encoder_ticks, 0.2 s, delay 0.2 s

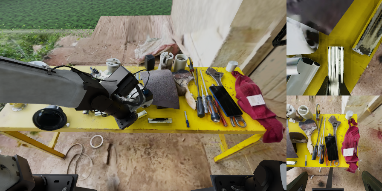R joints -13 76 97 -84 -6 -12, 272 -357 299, 47 0 -88, 1 -100 0, 92. L joints -47 95 48 -20 5 12, 223 44 14, 19 -34 -92, -87 -49 0, 16. Camera -15 1 463, 61 1 -79, 0 -100 0
1896,2915,3155,1094,1975,1907,92,1510,3128,2593,1819,2106,2184,16

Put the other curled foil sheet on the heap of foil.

1896,2915,3155,1094,1975,1907,92,1576,3036,2675,1619,2167,2363,10
